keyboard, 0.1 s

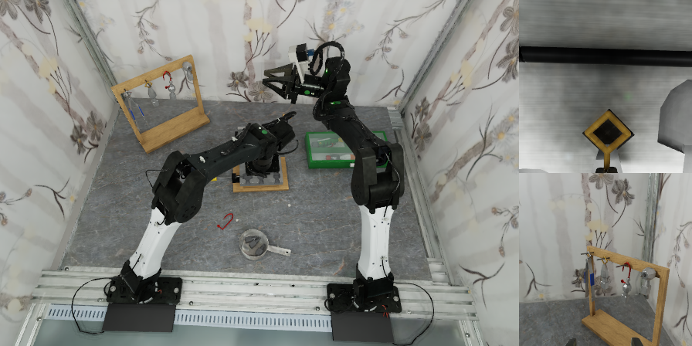R 32 561 656, -98 -9 16, 16 0 99, 31. L 16 828 518, -2 96 27, 100 0 8, 3. Camera 903, 1 85 53, 100 -1 0

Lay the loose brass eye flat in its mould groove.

R> x1 L> x3
